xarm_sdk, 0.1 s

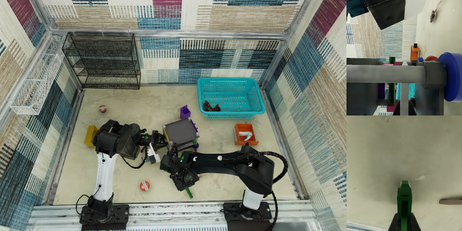R 113 -41 31, -1 -5 -100, 42 -91 4, 12. L 303 24 80, -10 -100 -1, -2 1 -100, 5. Camera -168 33 982, 57 -3 -82, -2 -100 1
right.set_servo_cartesian([113.1, -41.1, 30.6, 177.8, 1.6, 24.8])
right.set_gripper_position(107)
left.set_servo_cartesian([303.5, 24.0, 79.9, -90.6, -1.5, 174.6])
left.set_gripper_position(46)

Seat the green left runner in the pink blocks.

right.set_servo_cartesian([114.3, -36.1, 42.8, 179.0, 0.5, 24.8])
right.set_gripper_position(0)
left.set_servo_cartesian([303.4, 24.0, 79.8, -90.6, -1.4, 174.6])
left.set_gripper_position(0)
